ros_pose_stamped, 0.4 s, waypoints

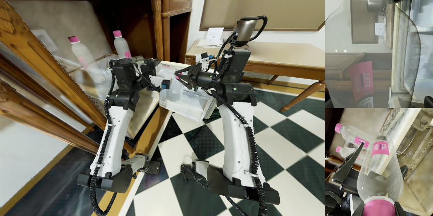R 278 -18 517, 43 90 -8, 40 -27 -87, 29. L 333 70 509, 83 -55 -2, -3 -1 -100, 94. Camera -91 -4 722, 65 12 -75, 12 -99 -6
right_pose: {position: {x: 0.2779, y: -0.0175, z: 0.5172}, orientation: {x: -0.736, y: -0.018, z: -0.310, w: 0.602}}
right_gripper: {position: 0.0293}
left_pose: {position: {x: 0.3328, y: 0.0697, z: 0.5091}, orientation: {x: -0.346, y: 0.626, z: -0.620, w: 0.323}}
left_gripper: {position: 0.0936}

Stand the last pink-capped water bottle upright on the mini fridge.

right_pose: {position: {x: 0.2781, y: -0.0178, z: 0.5144}, orientation: {x: -0.735, y: -0.017, z: -0.311, w: 0.602}}
right_gripper: {position: 0.0000}
left_pose: {position: {x: 0.3422, y: 0.0676, z: 0.5060}, orientation: {x: -0.355, y: 0.628, z: -0.614, w: 0.320}}
left_gripper: {position: 0.0532}
